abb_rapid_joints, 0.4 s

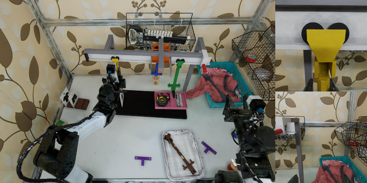R joints -4 24 30 5 0 0, 259 -325 365, 98 -7 18, -7 -100 -1, 58. L joints -24 90 52 47 -19 3, 463 160 338, 98 -8 17, -8 -100 1, 20. Camera -115 49 881, 62 2 -78, 0 -100 -2
T_ROB_R: MoveAbsJ [-3.8,24.4,30.2,4.7,0.1,-0.2], vmax, fine, tool0;
T_ROB_R: g_MoveTo 57.9;
T_ROB_L: MoveAbsJ [-23.6,89.6,51.8,47.4,-19.3,2.6], vmax, fine, tool0;
T_ROB_L: g_MoveTo 20.3;

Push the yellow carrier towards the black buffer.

T_ROB_R: g_MoveTo 57.4;
T_ROB_L: MoveAbsJ [-15.5,88.1,48.9,47.1,-11.0,1.7], vmax, fine, tool0;
T_ROB_L: g_MoveTo 19.3;
